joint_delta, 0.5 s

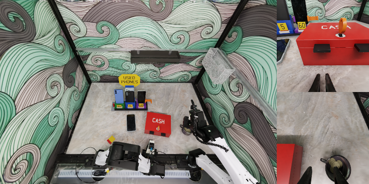R joints 16 45 40 -47 16 19, 232 -286 170, 66 -10 -74, -15 -99 -1, 36. L joints -98 122 53 -11 -81 -80, 121 -36 44, 97 -17 -15, -17 -99 0, 11. Camera -120 60 894, 64 0 -77, 0 -100 1

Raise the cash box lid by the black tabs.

R500500500500500498499 L523484463678510646499
